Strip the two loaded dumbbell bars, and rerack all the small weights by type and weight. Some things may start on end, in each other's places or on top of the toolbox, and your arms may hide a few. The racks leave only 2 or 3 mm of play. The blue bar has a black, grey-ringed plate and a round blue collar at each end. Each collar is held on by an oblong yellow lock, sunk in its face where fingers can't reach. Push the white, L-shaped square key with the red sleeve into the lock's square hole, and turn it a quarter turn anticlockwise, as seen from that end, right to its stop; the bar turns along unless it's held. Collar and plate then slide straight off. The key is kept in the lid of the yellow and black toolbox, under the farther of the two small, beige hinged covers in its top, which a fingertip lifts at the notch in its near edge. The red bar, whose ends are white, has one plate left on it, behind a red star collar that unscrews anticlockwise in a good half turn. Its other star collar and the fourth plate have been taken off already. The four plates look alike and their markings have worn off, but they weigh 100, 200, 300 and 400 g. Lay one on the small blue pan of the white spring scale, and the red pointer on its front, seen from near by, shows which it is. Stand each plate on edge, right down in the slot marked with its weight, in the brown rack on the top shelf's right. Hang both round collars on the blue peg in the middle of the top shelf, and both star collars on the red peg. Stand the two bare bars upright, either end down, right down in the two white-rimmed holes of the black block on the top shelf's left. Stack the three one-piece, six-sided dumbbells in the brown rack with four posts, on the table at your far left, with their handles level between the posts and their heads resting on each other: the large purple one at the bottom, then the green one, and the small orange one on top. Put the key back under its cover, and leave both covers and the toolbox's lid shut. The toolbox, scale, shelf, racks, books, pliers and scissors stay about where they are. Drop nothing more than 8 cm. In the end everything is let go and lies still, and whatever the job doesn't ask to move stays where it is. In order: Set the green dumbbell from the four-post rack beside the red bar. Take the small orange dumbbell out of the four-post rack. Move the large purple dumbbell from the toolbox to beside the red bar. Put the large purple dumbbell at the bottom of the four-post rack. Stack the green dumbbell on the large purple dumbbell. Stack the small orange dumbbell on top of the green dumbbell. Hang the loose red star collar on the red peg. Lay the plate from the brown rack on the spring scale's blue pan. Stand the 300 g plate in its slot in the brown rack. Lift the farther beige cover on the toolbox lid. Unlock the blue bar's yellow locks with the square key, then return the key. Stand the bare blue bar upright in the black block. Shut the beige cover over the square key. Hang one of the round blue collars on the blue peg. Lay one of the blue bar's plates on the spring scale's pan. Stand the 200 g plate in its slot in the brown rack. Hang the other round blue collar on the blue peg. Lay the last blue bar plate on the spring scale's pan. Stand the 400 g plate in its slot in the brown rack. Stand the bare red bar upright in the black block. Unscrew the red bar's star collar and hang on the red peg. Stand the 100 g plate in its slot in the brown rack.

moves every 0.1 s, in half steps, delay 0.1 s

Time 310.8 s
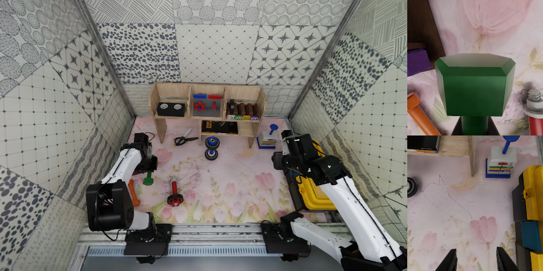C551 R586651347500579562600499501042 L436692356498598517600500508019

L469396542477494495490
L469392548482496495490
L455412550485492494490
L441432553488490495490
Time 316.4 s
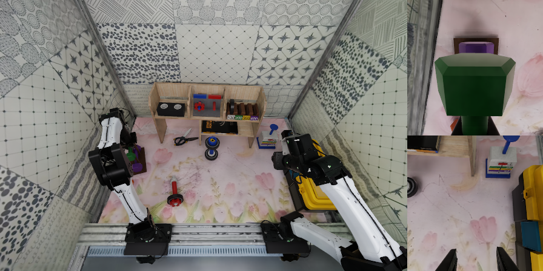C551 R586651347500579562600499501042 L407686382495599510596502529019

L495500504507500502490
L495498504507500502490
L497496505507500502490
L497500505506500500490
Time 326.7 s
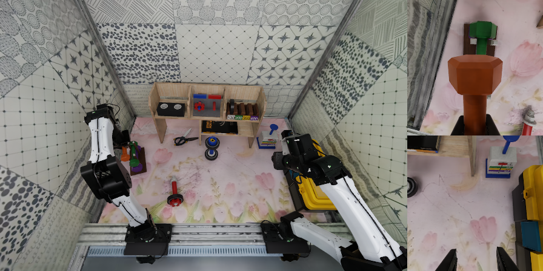C551 R586651347500579562600499501042 L407669374495598517594499534020

L500540540502508499490
L500532521504506501490
L500512513507504502490
L501500510507504502490
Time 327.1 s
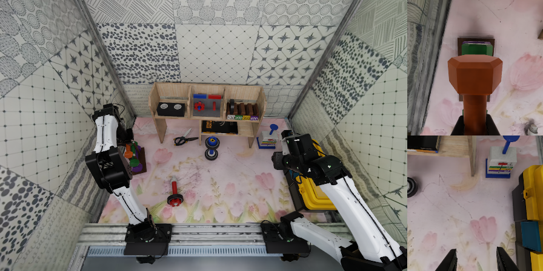C551 R586651347500579562600499501042 L406677380496599515595499532020

L500486513509504503490
L501484510508504504490
L502486506507504502490
L504486505505504503490
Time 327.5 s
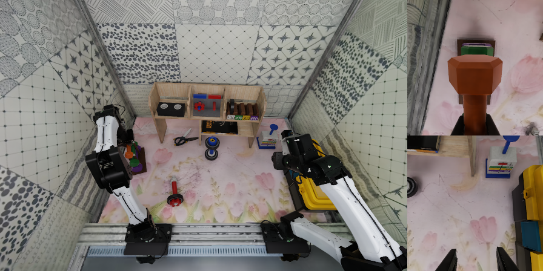C551 R586651347500579562600499501042 L406678381496599516595499532020

L503486503505504503490
L503486501504504501490
L500486500
L500486500
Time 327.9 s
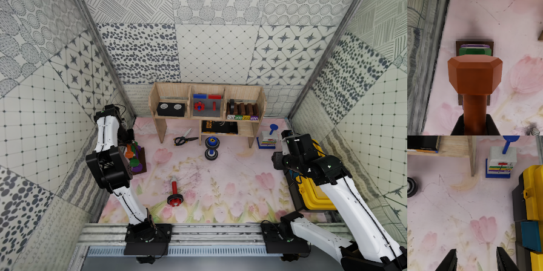C551 R586651347500579562600499501042 L407678382496599516595499530020

L500488500
L500490500
L500494500
hold
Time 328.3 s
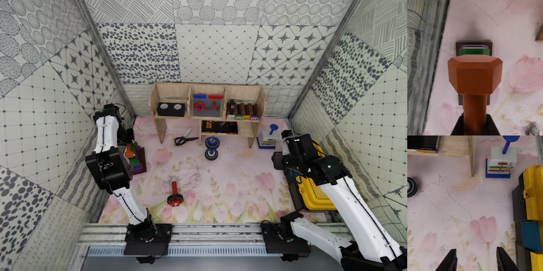C551 R586651347500579562600499501042 L407677382496598518596499530020

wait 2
L493498498499498509490
L486498496495496518490
L479496494493494525490
L482498495495494523490
L479500494492492532490
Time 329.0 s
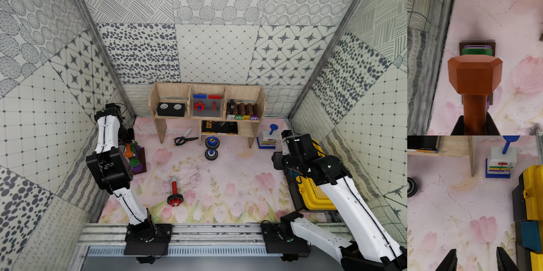C551 R586651347500579562600499501042 L406676382490598517596504529020

L477500493487490544490
L481508494483492545490
L481514494483492544490
L475520493482490542490
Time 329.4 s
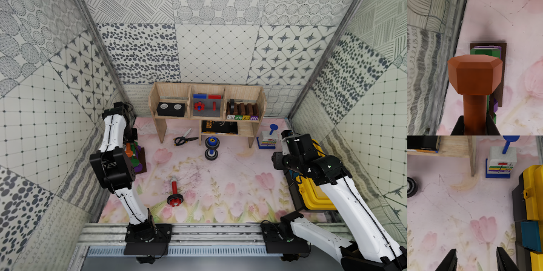C551 R586651347500579562600499501042 L406675382473595512593523528020

L474522492485490532490
L477524493483490537490
L479532492478492543490
L483532493474494550490
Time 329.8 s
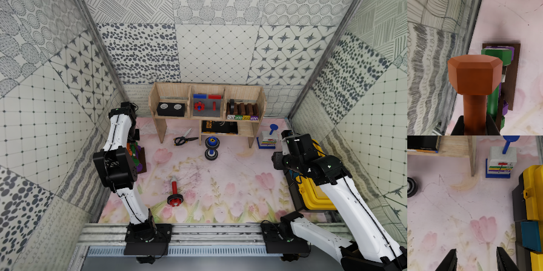C551 R586651347500579562600499501042 L405674381460591508589536528020

L482532491472494555490
L478526490473492559490
L475520487474492561490
L474514485474492563490
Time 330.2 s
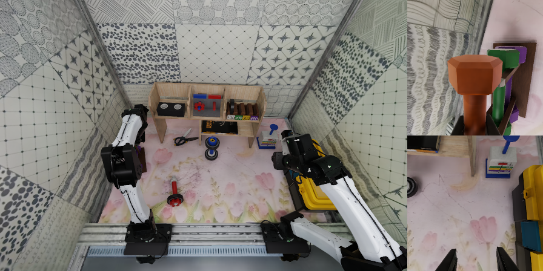C551 R586651347500579562600499501042 L406676382442581502579556524020

L476512485475492565490
L479512488474494563490
L483510493476496561490
L485512492478496549490
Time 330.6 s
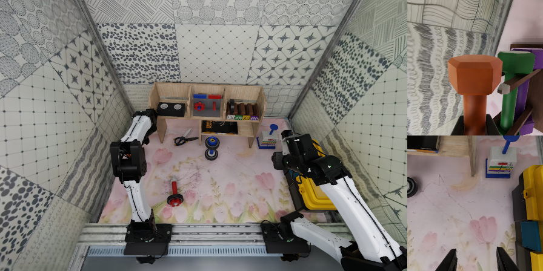C551 R586651347500579562600499501042 L406677383424565495563575520020

L485512492483498539490
L485510492486498530490
L488512495488500527490
L490516495487500523490
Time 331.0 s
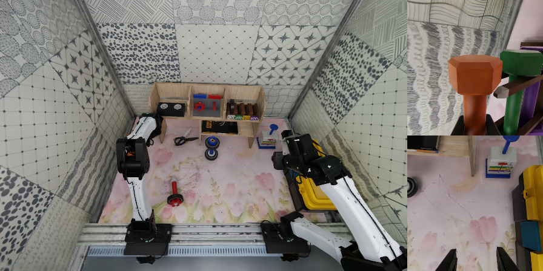C551 R586651347500579562600499501042 L406678382417556491554583517020

L491522497485502519490
L491528497488500514490
L491534497490500514490
L492538496489500512490
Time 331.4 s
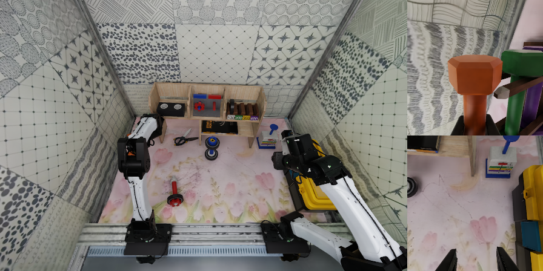C551 R586651347500579562600499501042 L406678382416553491552584516020

L491544497489500512490
L491542497489500512490
L500500500500500500490
L500500500
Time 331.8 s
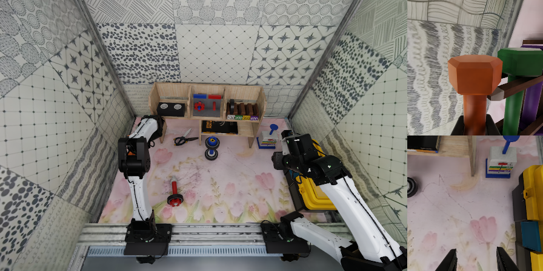C551 R586651347500579562600499501042 L406680382415552490551585515020

hold
hold
hold
hold
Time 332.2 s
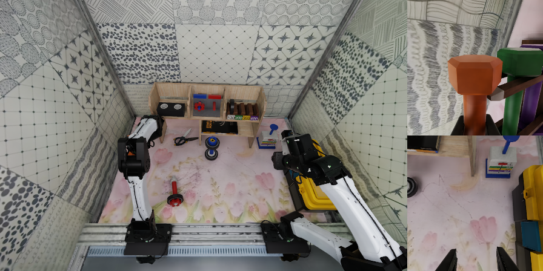C551 R586651347500579562600499501042 L406680381416553490552584515020

hold
L495504497496500506490
L492506494494498508490
L489506493492498509490
L489512493492498509490
L489518491491498511490
L489518493491498511490
L489524493491498511490
L489530493491500511490
L491532492491500511490
L491536492490500509490
L494538494490500508490
L496540493490500508490
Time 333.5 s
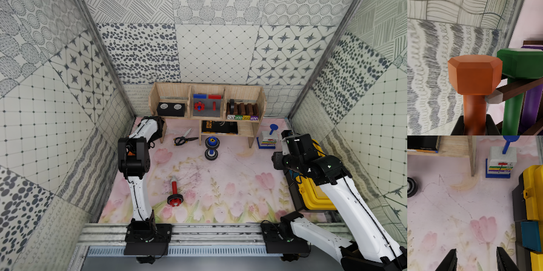C551 R586651347500579562600499501042 L406682381415552491550585516020

L496544493489500506490
L496546493489498506490
L496548493489498506490
L499542496491500505490
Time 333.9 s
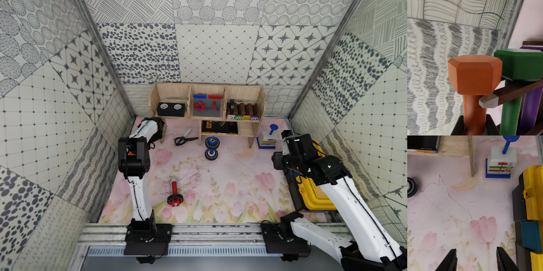C551 R586651347500579562600499501042 L405683381415551491549586516020

L499532498495500504490
L499526498
L499524498495500504490
L499524498495500504490
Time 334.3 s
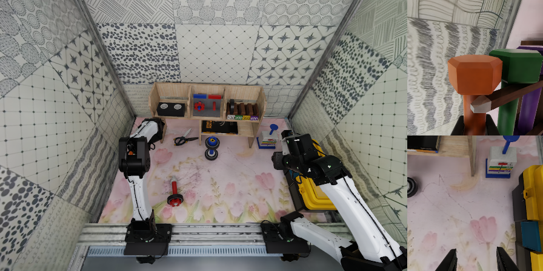C551 R586651347500579562600499501042 L405685381414551490549586516020

L499524498495500504490
L499524498495500504490
L499524498495500504490
L499522498495500504490
L499516498
L499514498
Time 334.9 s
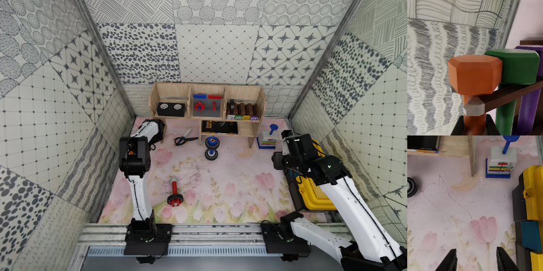C551 R586651347500579562600499501042 L405686381414549490548587515020

L501514497
L500500500500500500490
hold
hold
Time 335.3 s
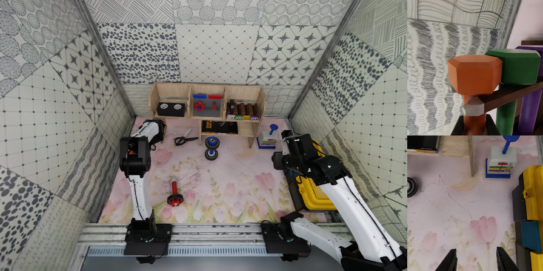C551 R586651347500579562600499501042 L405686381413548490547587514020

hold
L501500496497498499514
L501500489497498499513
L519494494497496499512
L537482496
L567452485511502496500
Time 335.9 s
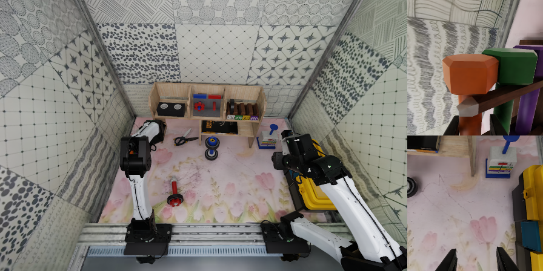C551 R586651347500579562600499501042 L406687381413548489547587515032

L589426469525506492500
L609408452543512484500
L612390443558516479500
L597388449573508472500
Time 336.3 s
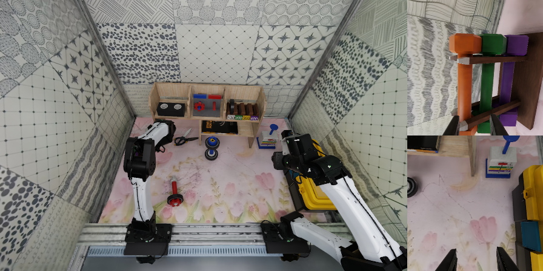C551 R586651347500579562600499501042 L421681378414551501551584521032

L589398469583502465500
L584416492588496454500
L580428501588494448500
L582428507588494440500
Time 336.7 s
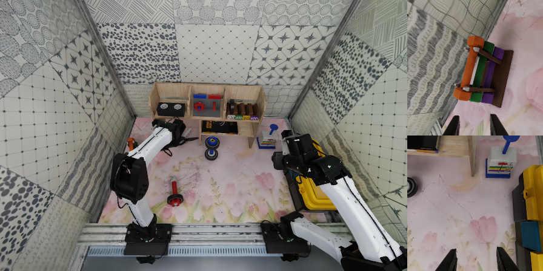C551 R586651347500579562600499501042 L436666374425559528565559548032

L585422508588494434500
L585416508584494429500
L585414510583494425500
L586412512580496422500
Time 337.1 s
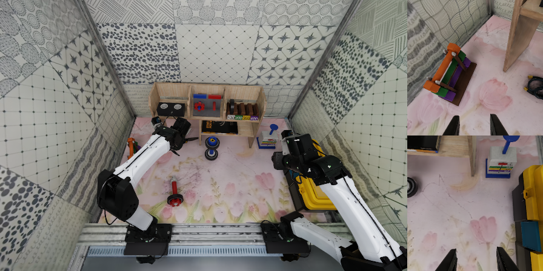C551 R586651347500579562600499501042 L452656375446562557576506565032

L588412513578498418500
L593408522577500412540
L597404534577500406540
L606418556572500405523
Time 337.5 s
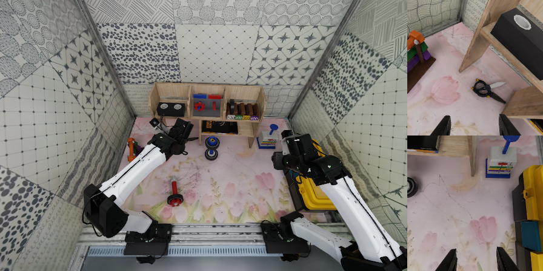C551 R586651347500579562600499501042 L466647377469554578568455558071

L614430572568502404500
L616432578565504403500
L616428578567506401500
L612430573561510404500
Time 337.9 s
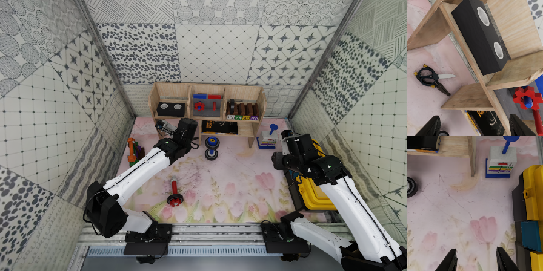C551 R586651347500579562600499501042 L481644387486541590544421543073

L608428568558512407500
L581438575547510430500
L556450581535506451500
L527452569524504469500
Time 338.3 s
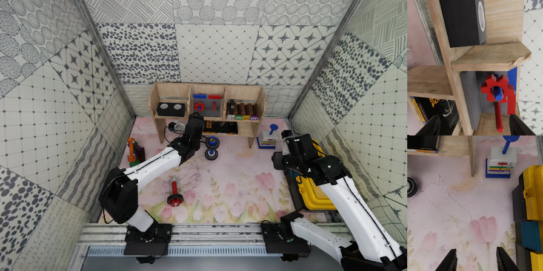C551 R586651347500579562600499501042 L496645398501525597513404525073

L508440558520502479500
L497428535520502483500
L497430518519502487500
L501440508516504491500
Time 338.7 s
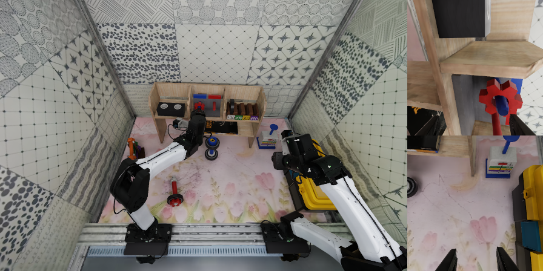C551 R586651347500579562600499501042 L499646406503521598505402521073

L500448506512504492500
L499450504511504494500
L497452505511502494500
L497456503511502494500
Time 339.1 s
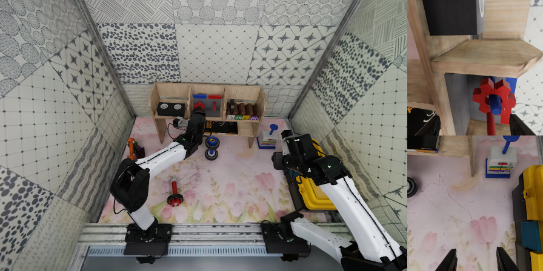C551 R586651347500579562600499501042 L499644407504519598504402519073

L496466501507500496500
L496476499
L497482497
L497488497
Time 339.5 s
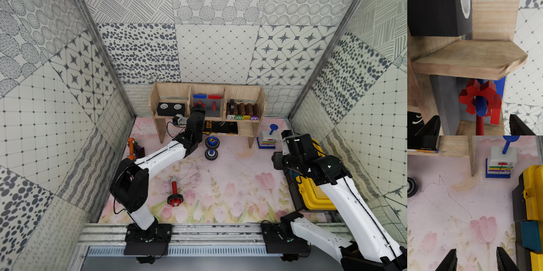C551 R586651347500579562600499501042 L499640408504516599501401516073

L496494495
L497494497
L497496497
hold
